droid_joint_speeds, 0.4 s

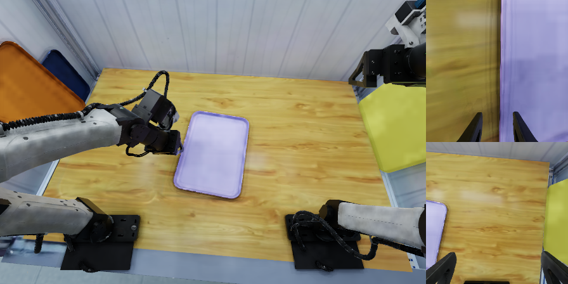R joints -13 78 97 -83 -7 -12, 279 -355 299, 45 1 -89, 1 -100 -1, 94. L joints -34 86 45 -31 11 -27, 233 118 43, 16 -33 -93, -18 -94 30, 34. Camera -33 0 615, 45 0 -89, 0 -100 0

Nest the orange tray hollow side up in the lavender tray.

[0.00, 0.00, 0.00, 0.00, 0.00, 0.00, 0.00, 0.07, -0.43, -0.17, -0.14, -0.42, -0.22, 0.56]
